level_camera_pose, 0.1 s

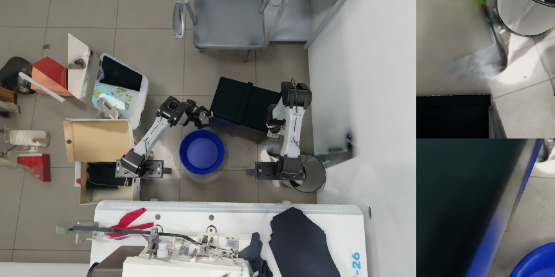R 1 1357 349, 79 61 7, 9 -1 -100, 89. L 414 1277 239, 44 89 -13, -33 2 -94, 0. Camera 1705, 0 99 16, 100 0 0
R500839337579561507509499400089 L603819310544589487467502406000

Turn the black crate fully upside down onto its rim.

R505833338582558504504501400089 L602820309541591488469501405000
